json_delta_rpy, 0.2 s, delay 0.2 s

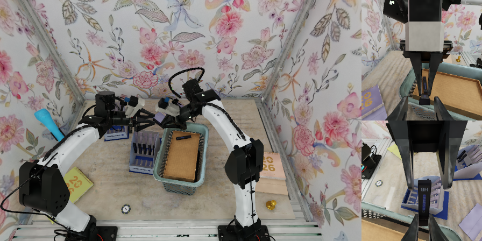R 363 12 260, -8 83 -55, 100 8 -1, 13. L 364 58 294, 12 -97 -20, -99 -12 0, 34. Camera -123 -61 884, 63 0 -78, 0 -100 -1

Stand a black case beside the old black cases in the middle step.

{"right": {"position": {"x": 0.4, "y": -0.2, "z": -0.2}, "rotation": {"roll": 0.0, "pitch": -0.1, "yaw": 0.0}, "grip": 0.08}, "left": {"position": {"x": -0.2, "y": -0.2, "z": 0.5}}}
